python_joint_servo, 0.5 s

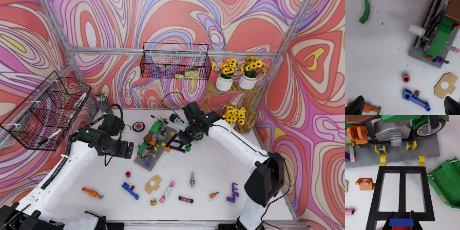R joints 33 105 99 -57 -7 -20, 365 -45 194, 32 36 -88, 81 -59 6, 18. L joints -17 74 74 -68 -4 -10, 275 238 198, 37 -3 -93, -10 -100 0, 93. Camera -90 15 818, 70 -1 -72, 0 -100 2
right.servo_j([0.576, 1.824, 1.735, -0.996, -0.117, -0.354])
right.gripper.move(0.018)
left.servo_j([-0.289, 1.296, 1.286, -1.186, -0.069, -0.170])
left.gripper.move(0.093)

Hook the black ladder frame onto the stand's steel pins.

right.servo_j([0.559, 1.998, 1.960, -1.101, -0.252, -0.487])
right.gripper.move(0.000)
